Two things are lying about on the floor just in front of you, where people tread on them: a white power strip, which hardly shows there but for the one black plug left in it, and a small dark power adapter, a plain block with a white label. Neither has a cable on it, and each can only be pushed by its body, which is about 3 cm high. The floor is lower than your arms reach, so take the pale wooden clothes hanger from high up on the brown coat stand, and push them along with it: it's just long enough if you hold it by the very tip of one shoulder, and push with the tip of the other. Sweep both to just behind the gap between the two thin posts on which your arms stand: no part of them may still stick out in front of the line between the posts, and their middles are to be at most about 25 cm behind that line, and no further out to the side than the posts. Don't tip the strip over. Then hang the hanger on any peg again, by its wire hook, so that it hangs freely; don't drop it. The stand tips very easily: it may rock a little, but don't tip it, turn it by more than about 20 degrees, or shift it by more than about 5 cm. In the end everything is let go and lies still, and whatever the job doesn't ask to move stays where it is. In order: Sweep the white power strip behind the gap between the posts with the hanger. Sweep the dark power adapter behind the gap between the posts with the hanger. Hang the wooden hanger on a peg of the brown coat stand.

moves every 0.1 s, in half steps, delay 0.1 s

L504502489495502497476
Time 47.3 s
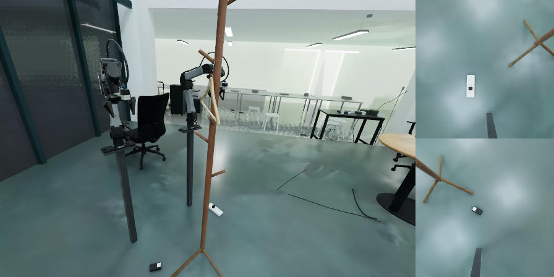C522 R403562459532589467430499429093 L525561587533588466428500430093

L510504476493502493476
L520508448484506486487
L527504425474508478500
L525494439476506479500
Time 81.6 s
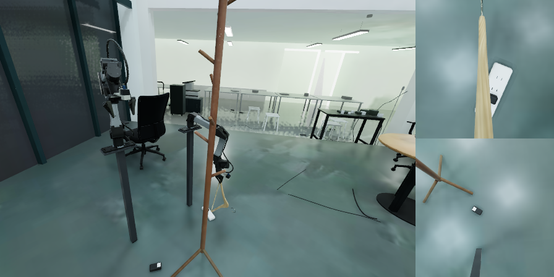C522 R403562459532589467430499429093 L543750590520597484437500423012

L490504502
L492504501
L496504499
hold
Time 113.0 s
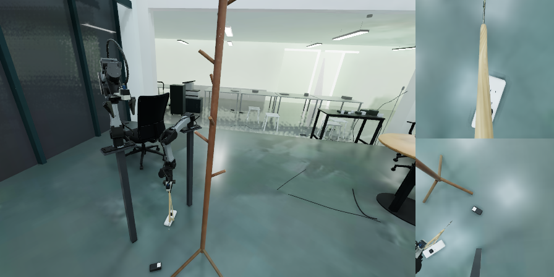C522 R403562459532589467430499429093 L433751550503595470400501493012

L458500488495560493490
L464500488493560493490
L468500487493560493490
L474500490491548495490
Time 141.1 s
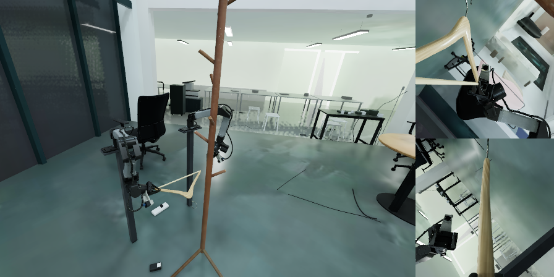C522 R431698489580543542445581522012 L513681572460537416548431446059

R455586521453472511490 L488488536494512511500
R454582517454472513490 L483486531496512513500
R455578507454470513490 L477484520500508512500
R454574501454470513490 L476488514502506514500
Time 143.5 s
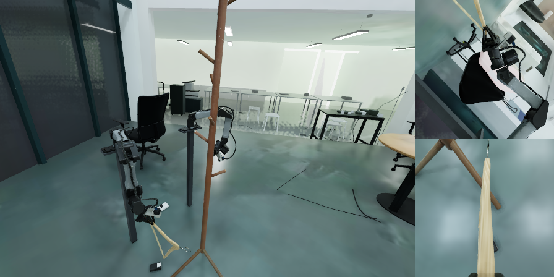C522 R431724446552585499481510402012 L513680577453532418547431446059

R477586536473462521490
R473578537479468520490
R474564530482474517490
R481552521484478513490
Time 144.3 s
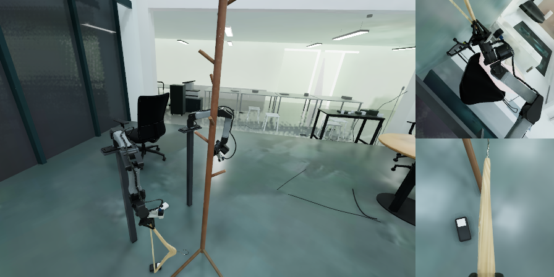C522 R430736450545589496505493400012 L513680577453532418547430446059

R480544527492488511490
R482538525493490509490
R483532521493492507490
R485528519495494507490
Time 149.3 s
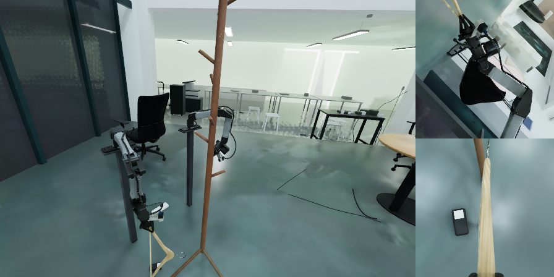C522 R426750455542590493511487401012 L513680577453532418547430446059

R515486520512504500490
R517486516512504500490
R517486518512506500490
R517486520512504500490
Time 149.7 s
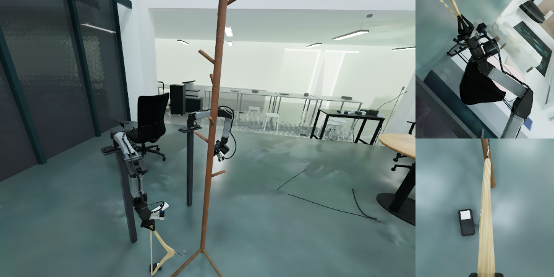C522 R427750458542591495511489401012 L513680577453532418547430446059

R518486522512504502490
R518486522512504502490
R520486525512504502490
R521486531514506502490
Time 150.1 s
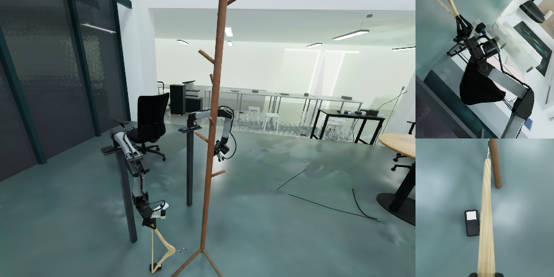C522 R428750462541591497512491401012 L513680577453532418547430446059

R524486535514506502490
R524486537515506504490
R524486539515506504490
R524486539515508504490
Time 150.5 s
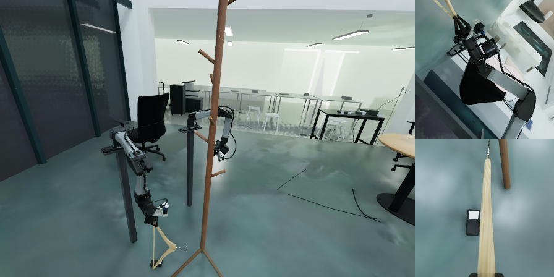C522 R430750467539592499513493401012 L513680577453532418547430446059

R524488539515508504490
R524488537515508504490
R520488525512508502490
R517488520512508502490
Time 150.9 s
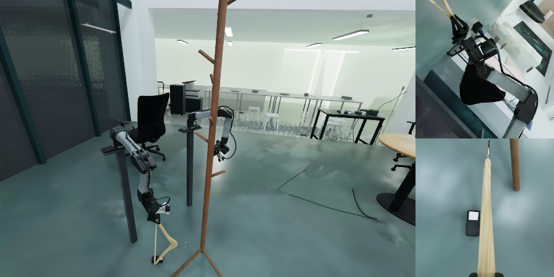C522 R432750472537593501513495401012 L513680577453532418547430446059

R514486514511508502490
R513486504508508501490
R512486496508506501490
R510486488506506499490
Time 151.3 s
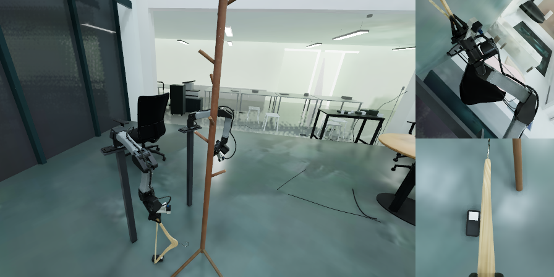C522 R433750473537593501512496401012 L513680577453532418547430446059

R508486487506506499490
R509484482506504499490
R508484476504504497490
R508484476504504497490
R513484482
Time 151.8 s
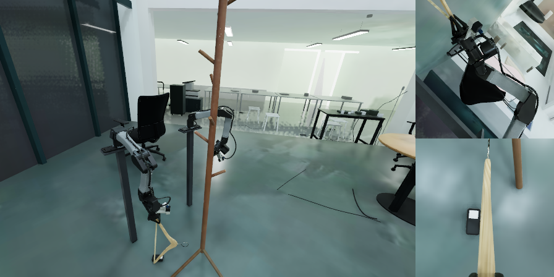C522 R432751472536593501511497401012 L513680577453532418547430446059

R516484485
R518482487
R518482487
R518482487
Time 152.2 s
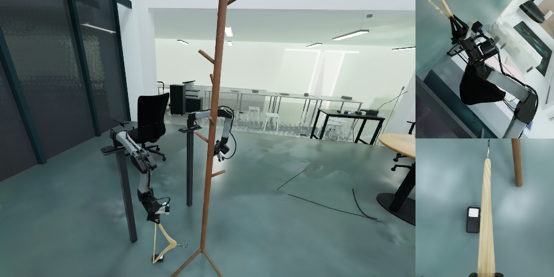C522 R431751472535593501510497401012 L513680577453532418547430446059

R518484487
R515488492
R509492494
R504498497
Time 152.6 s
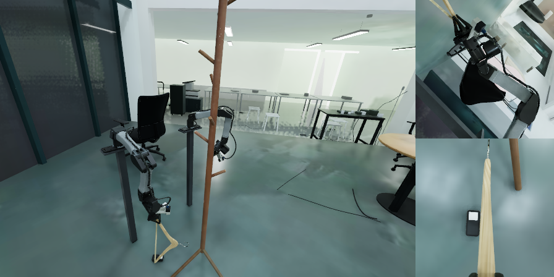C522 R433749471537593502510498401012 L513680577453532418547430446059

hold
hold
R504502497
R507502495
R510502498
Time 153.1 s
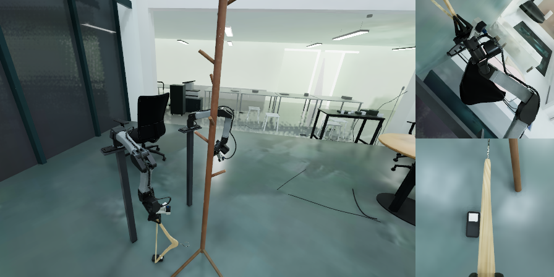C522 R434748470537593502510498401012 L513680577453532418547430446059

R509502505502502500490
R504504515
R503504522
R506504527504502501490
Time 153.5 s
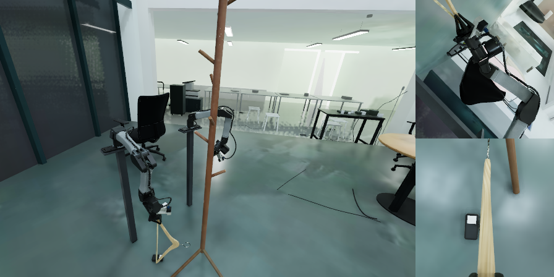C522 R435748470538593502510498400012 L513680577453532418547430446059

R507504533
R508506539505500503490
R507506545507502503490
R508506553509502505490
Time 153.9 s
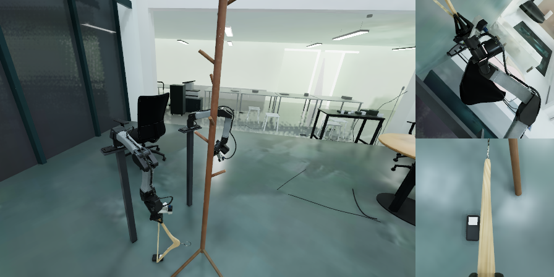C522 R437748472537593502511498401012 L513680577453532418547430446059

R507506556509504505490
R505508558509504507490
R503508560509504509490
R501508559509506509490
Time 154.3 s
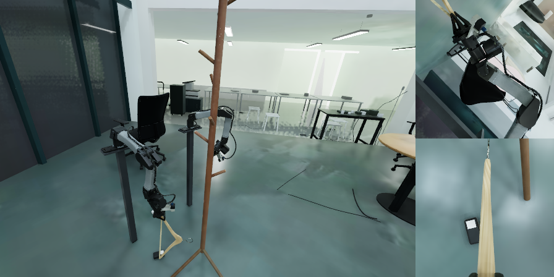C522 R440748478537593504512500401012 L513680577453532418547430446059

R499508555507506509490
R494508541505506507490
R491508532503506508490
R490508524503506508490
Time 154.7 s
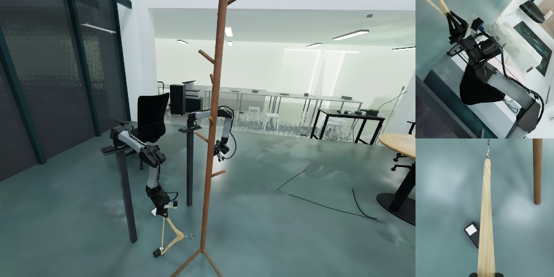C522 R442748484536593506512501401012 L513680577453532418547430446059

R486508512501506508490
R485506504501506506490
R483506497499504506490
R483506493499504506490
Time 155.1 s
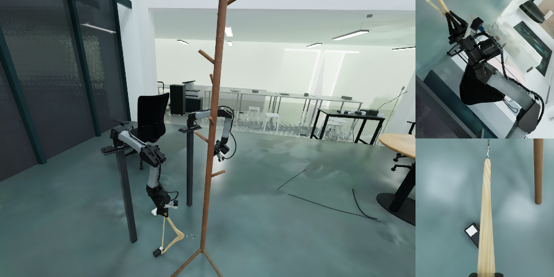C522 R443748485536593505511501401012 L513680577453532418547430446059

R482504491499504504490
R481504485497504505490
R484504486
R485504492
R488504498
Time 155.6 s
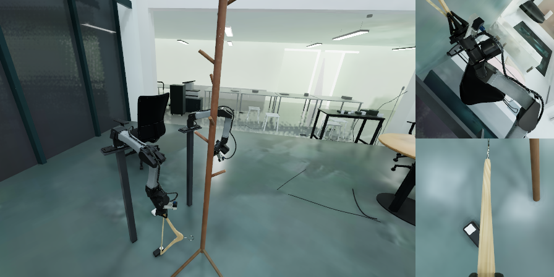C522 R442749483536593505509502400012 L513680577453532418547430446059

R488504500
R488504500
R488504500
R488504500
R490504500
R492504499
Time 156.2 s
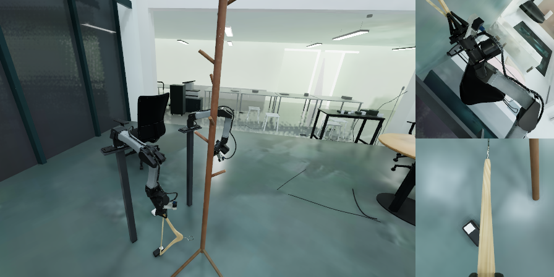C522 R441749483535594504509501400012 L513680577453532418547430446059

R496502499
hold
hold
hold
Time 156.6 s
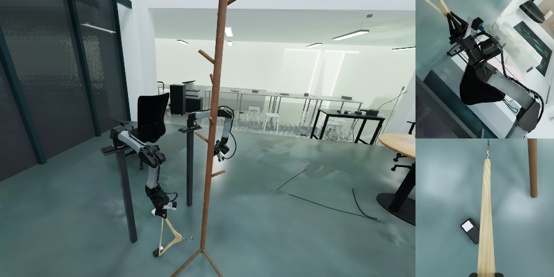C522 R441749482534594503509500400012 L513680577453532418547430446059

hold
R494502503500492500490
R491502506498486500490
R487504510498480500490
R488504514498478500490
R491502518500484500490
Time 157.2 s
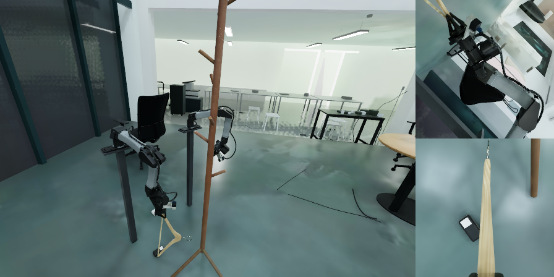C522 R439749483533594504515499401012 L513680577453532418547430446059

R493502521504490499490
R498502525506494499490
R500502526506496501490
R500502536508496501490
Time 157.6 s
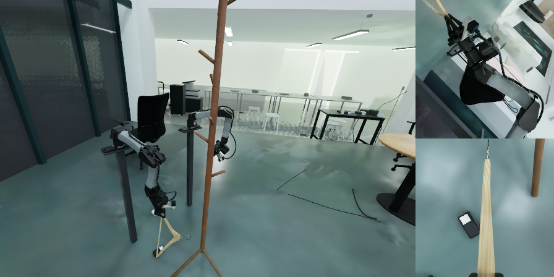C522 R438749484532595504519498402012 L513680577453532418547430446059

R499504545509498503490
R498504551511498502490
R501504555511502504490
R499504557513504504490
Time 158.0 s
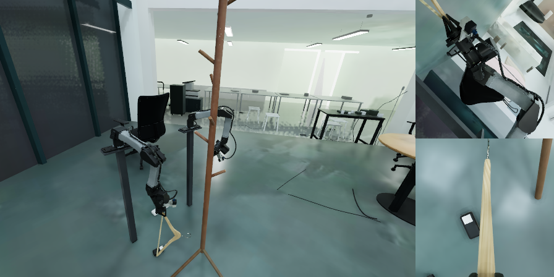C522 R439749487531595505523498403012 L513680577453532418547430446059

R499506559513506504490
R499506559511506506490
R499506559511506506490
R497506545511506504490
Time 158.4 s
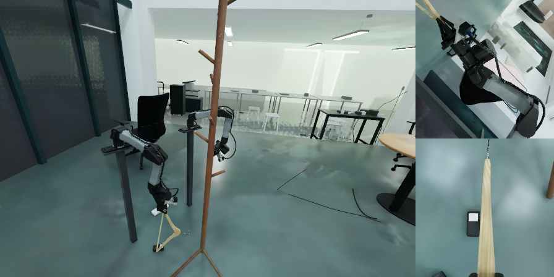C522 R439750494528596507523500403012 L513680577453532418547430446059

R497506535509506503490
R495506529509508503490
R495504519508506501490
R496504511506504501490
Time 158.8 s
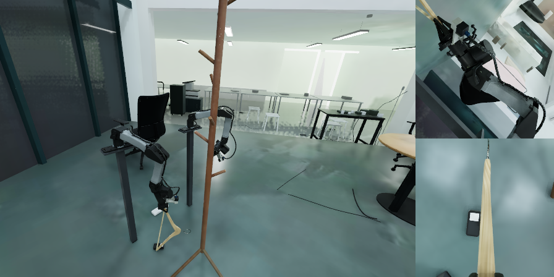C522 R439750497527596506522500403012 L513680577453532418547430446059

R496502503506504499490
R496502501506504499490
R497502496506504499490
R499500492506502497490
R501500492
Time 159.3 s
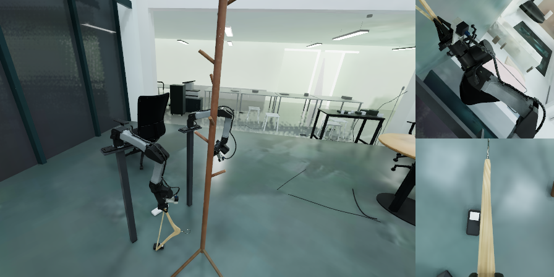C522 R439750496527596506521500402012 L513680577453532418547430446059

R503500495
R506500501
R509498505
R509498505
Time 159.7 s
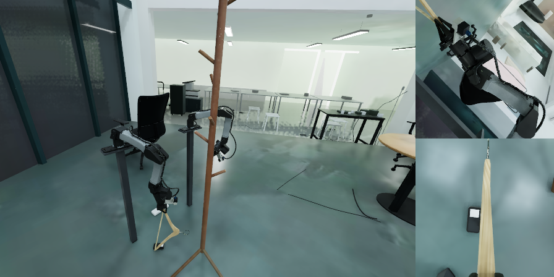C522 R438750495526596507520501402012 L513680577453532418547430446059

R509500505
R509500505
R509498503
R507500503
